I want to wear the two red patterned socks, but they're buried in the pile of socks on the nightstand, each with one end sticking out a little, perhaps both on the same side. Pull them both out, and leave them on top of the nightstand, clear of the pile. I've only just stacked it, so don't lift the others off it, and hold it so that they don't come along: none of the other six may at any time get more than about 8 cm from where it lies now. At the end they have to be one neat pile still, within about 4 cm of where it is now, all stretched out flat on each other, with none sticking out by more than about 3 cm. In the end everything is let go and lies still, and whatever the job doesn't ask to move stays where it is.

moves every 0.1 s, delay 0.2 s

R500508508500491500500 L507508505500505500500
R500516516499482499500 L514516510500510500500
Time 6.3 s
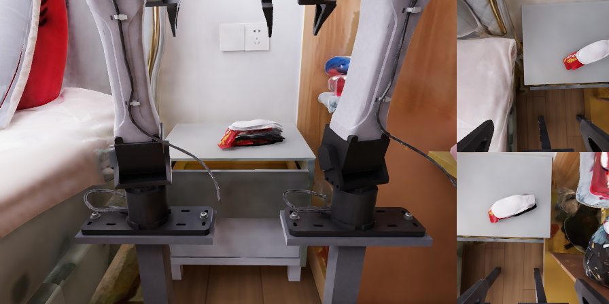C520 R534497423502589545600498501092 L459498427503589546600500493092

R499530530499467499500 L527531519500520500500
R496537542499454498500 L537537526502527500500
R492547553500440499500 L546544534504534499500
R488550559501431499500 L551547540505538498500
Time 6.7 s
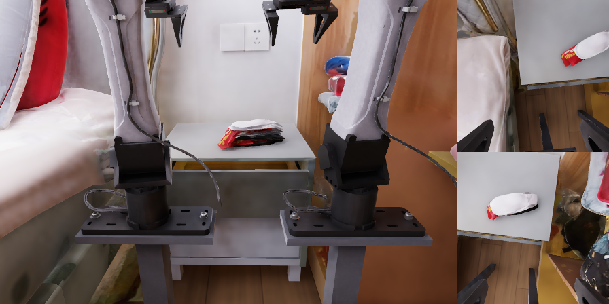C520 R536504428496591541599497515092 L463505428507591542599500484092

R487551560502426500500 L553550544506541497500
R486549559503423501500 L555550545507542497500
R487542558506424503500 L554549543507542496500
R489540550505425504500 L554548540507542496500
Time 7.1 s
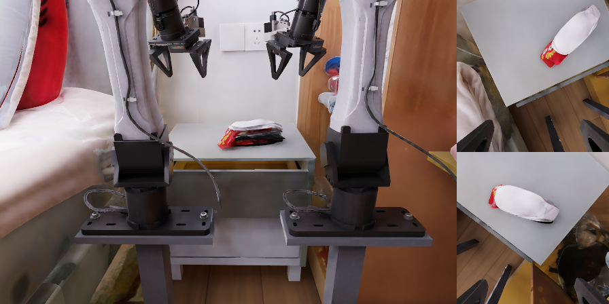C520 R536524445477594524574500568092 L476523437521592534587498452092

R490541529501431503500 L546546531507539496500
R492542510497437503500 L539545522506536495500
R493538492493447502500 L530538514506531495500
R493531485492454503500 L525534509505527495500
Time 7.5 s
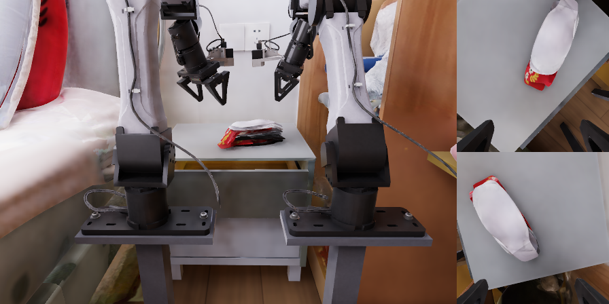C520 R535540467467594510515494599092 L490540448534591524564497423092

R493522480492466503500 L520526504504522496500
R495515479491474503500 L518519502503517496500
R495507478491483502500 L514510500502512496500
R495502481492489502500 L512506498500509496500
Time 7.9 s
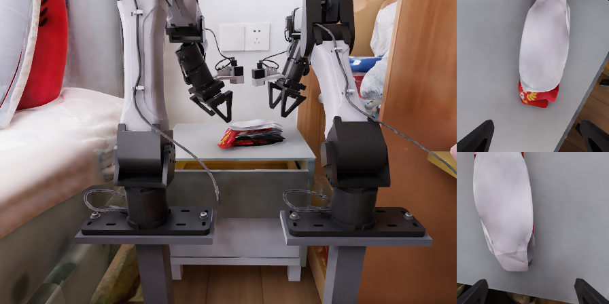C520 R535551470467594497475494597092 L495551452539590519545499411092

R495501482491493501500 L510504496499506496500
R496501482490495501500 L510504495498505496500
R496502482490496501500 L509503496498504497500
R496502483490497501500 L509504496498504497500
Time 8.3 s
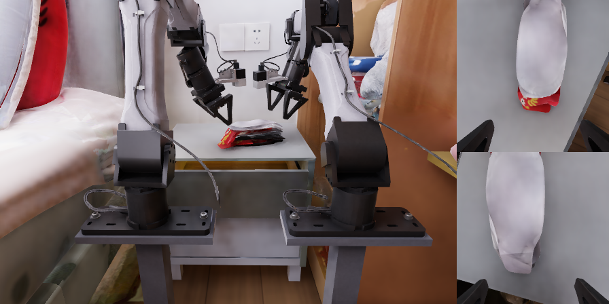C520 R535552469467594495466493594092 L496552452541589519540501408092

R496502483490497501500 L508503496499503497500
R496501482490498501500 L506501497499502498500
R497499481490499501500 L503500498
R498497481490499501500
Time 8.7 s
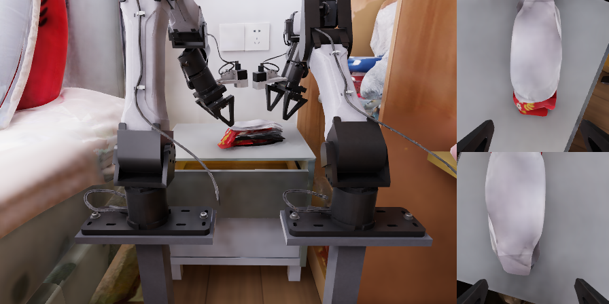C520 R534552470467594494464493593092 L497553452543589517537499407092

R499497482490500501500
R499497482490500501500
R499497482490500501500
R499497482490500501500
R499497481490500501500
R499497481490500501500
R499497481490500501500
R499497481490500501500
R499512482490501503500 L499516501498500503500
R499525483490501504500 L499528502497500506500
R499530484490501504500 L498532503497500507500
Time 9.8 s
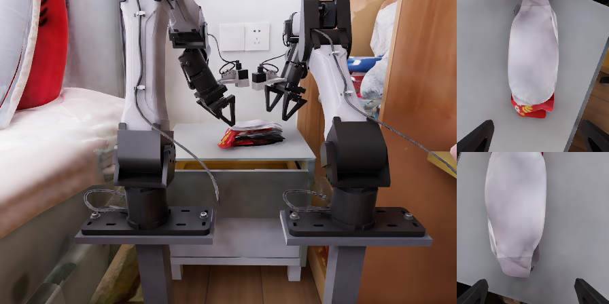C520 R534553470466594494464493593092 L498553451544588516537499407092

R499530492494500503500 L496531504499500507500
R499526502 L495523506502499505500
R500526506 L495519508504499504500
R501523510505500501500 L495514508503499503500
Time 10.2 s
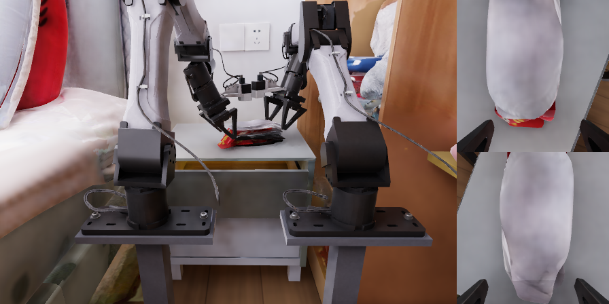C520 R533559464464592483464503593092 L499562450541590510535495407092

R502522516508500501500 L496512508503499503500
R502521521510500501500 L496511507503499503500
R502521525512500500500 L496511506503499503500
R503522527513501500500 L496512505502499503500
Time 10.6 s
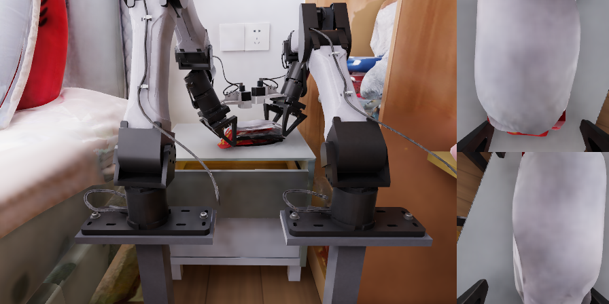C520 R532563459463590476464510593092 L499567450541591511535496407092

R503524527513501500500 L496511505502499503500
R503525526513500500500 L496511505502499502500
R503522528513500500500 L496510505502499502500
R503519528513501500500 L496507505502499502500
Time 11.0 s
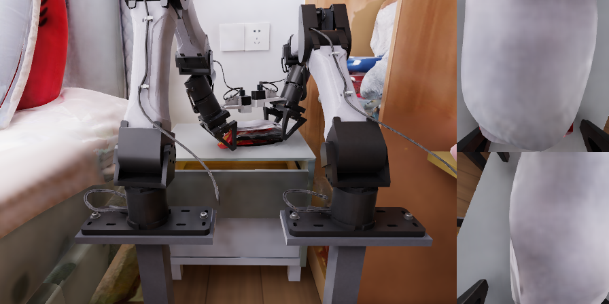C520 R532566459463589475463511592092 L499570451541591512535496406092

R503517528513501500500 L496505505501499502500
R504516528513501500500 L495505503501499503500
R504516527513501500500 L495504502500499503500
R504516527513501500500 L495504502500499503500
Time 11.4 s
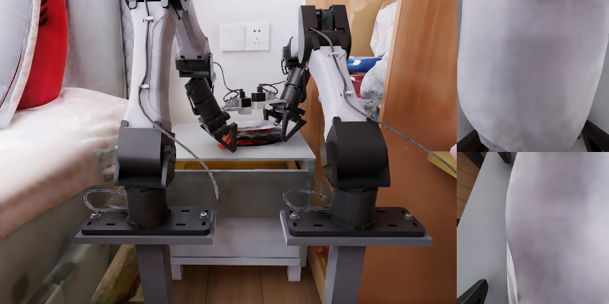C520 R532567459463589475463511592092 L499571451541590513535497406092

R504516527513500500500 L495504502500499503500
R504515526513500499500 L495504502500499503500
R505513524511500498500 L496504502
R504509523511500498500 L496504501
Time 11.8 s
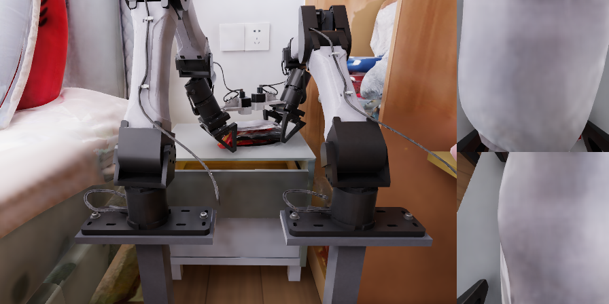C520 R532568460462589477464509593092 L499571451541590513535498406092

R504507522511500498500 L497504500
R504507522510500498500 L497503500
R504507520509500498500 L498503499
R504506517508500497500 L498503499
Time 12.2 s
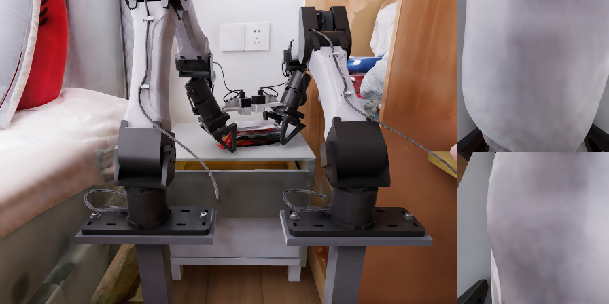C520 R532569461461589479463506593092 L498571452540591514535499406092

R504505514507501497500 L498503499
R504505512505501497500 L499502499
R504504508503501497500 L499502499
R504504507503501497500 L499502499
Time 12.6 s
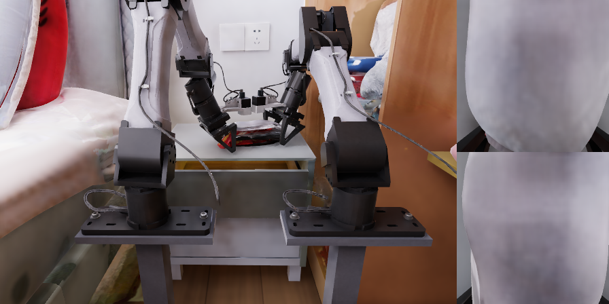C520 R532570464460590483463502593092 L498571452539591515535500406092

R503503507503501498500 L499502499
R503503507503501498500 L499502498
R503504507503501498500 L500502498
R503503505502501497500 L500502498
R503503504 L499502498
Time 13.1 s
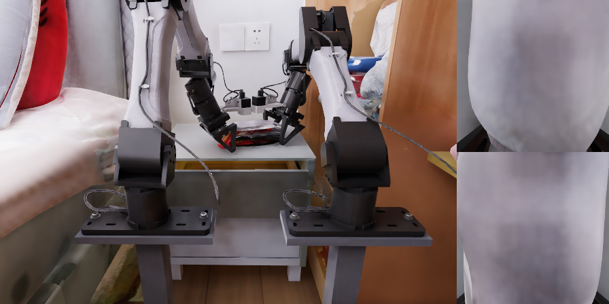C520 R532570464460590484463500593092 L498571453539591515535500406092

R503503504 L500502498
R503503504 L500502498
R503503504 L499502498
R503503504 L499502498
R503503504 L500502498
R503503504 L500502498
R503503504 L500502498
R503503504 L499502498
R503502504501501498460 L499501498499499500460
R504501504501501498460 L499501498499499500460
R503501503501500498471 L499501496499499500460
R502501502501500498489 L499500496499500500460
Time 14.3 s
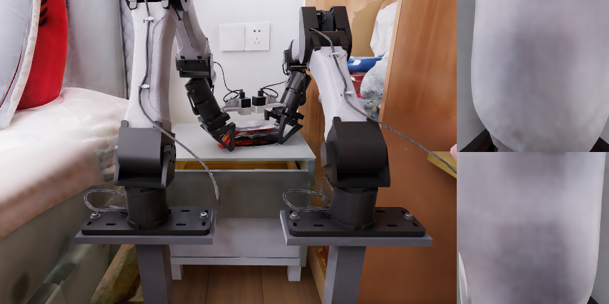C520 R532570465460591485464500593065 L498571453539591515535500406065

R503501502501500498490 L490496493498500501460
R503501502501500498490 L482493490498500502460
R502501502 L481492488498500502460
R502501502 L476491486497500503490
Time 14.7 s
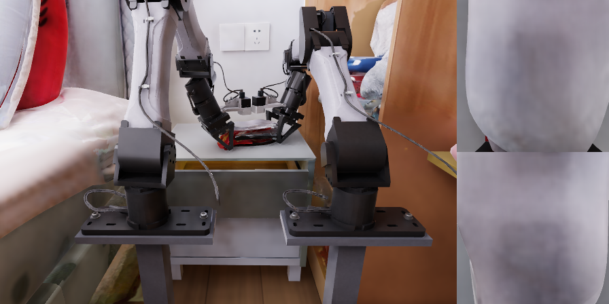C520 R532570465460591485464500593055 L498571453539591515536500407055

R502501502 L475490484497500505490
R503501502 L475490483496499505490
R502501502 L477489483496499505490
R502501502 L479489483496499505490
